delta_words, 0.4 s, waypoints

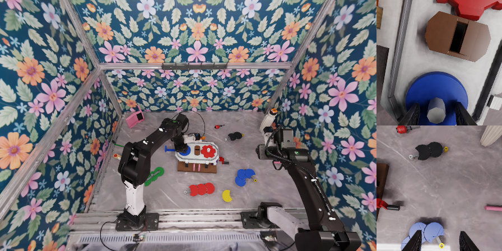R 369 672 392, 0 82 57, 100 0 1, 41. L -24 775 466, 26 96 6, 19 1 -98, 41. Camera 883, 0 77 64, 100 0 0

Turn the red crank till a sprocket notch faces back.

R right 0 open 1 L left 1 up 2 away 2 tipleft 1 open 1
